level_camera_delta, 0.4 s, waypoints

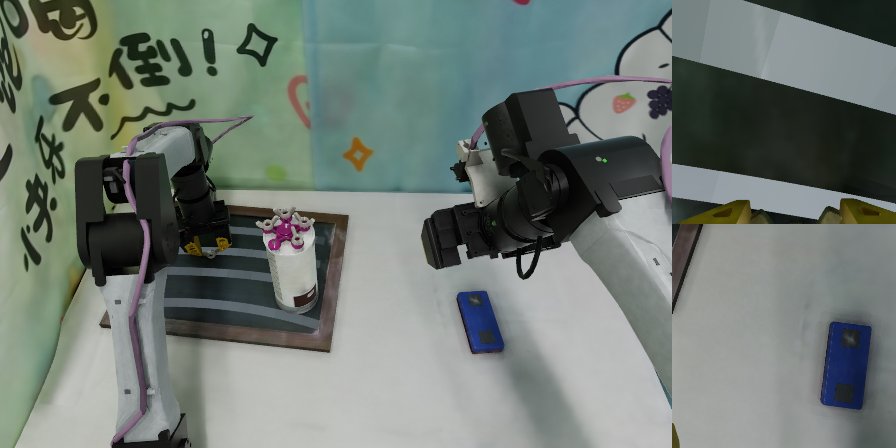R 172 465 370, -10 89 45, 97 0 23, 90. L -248 706 550, 3 99 -12, 97 0 24, 34. Camera 726, -1 76 65, 100 1 0

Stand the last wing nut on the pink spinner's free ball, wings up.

R500500500500500500499 L500479511544497513496
